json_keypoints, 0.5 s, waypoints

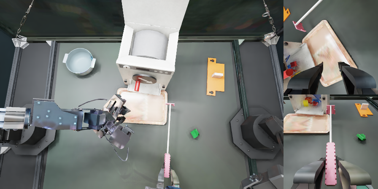R -128 -85 72, 85 -8 -52, -7 -100 3, 18. L 54 69 103, 14 -48 -87, -74 53 -41, 29. Camera -5 0 703, 22 2 -98, 1 -100 -1
{"right": {"points": [-230.3, -75.7, 134.7, -126.8, -66.2, 71.7, -129.6, -103.8, 72.7]}, "left": {"points": [37.2, 126.0, 207.1, 35.3, 81.8, 92.8, 71.9, 55.4, 113.1]}}

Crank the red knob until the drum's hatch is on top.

{"right": {"points": [-191.4, 35.3, 148.5, -89.4, 39.7, 84.8, -90.4, 19.7, 84.9]}, "left": {"points": [76.2, 215.5, 194.7, 83.2, 122.1, 114.9, 101.9, 99.9, 161.3]}}
